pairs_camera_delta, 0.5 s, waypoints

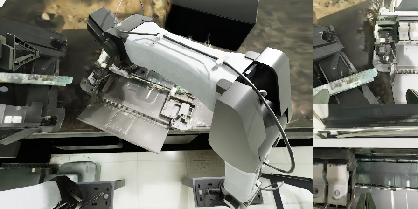R -61 -136 529, 7 -13 99, 93 37 -1, 3. L -328 -136 370, 23 -22 95, 92 36 -15, 92. Camera 553, 2 -40 -92

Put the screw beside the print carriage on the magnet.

R: position x=+31 y=+12 z=-48 rotation rx=+6.5 ry=-2.6 rz=+2.0 grip=-3 | L: position x=+1 y=+1 z=+0 rotation rx=+0.2 ry=+0.1 rz=+0.1
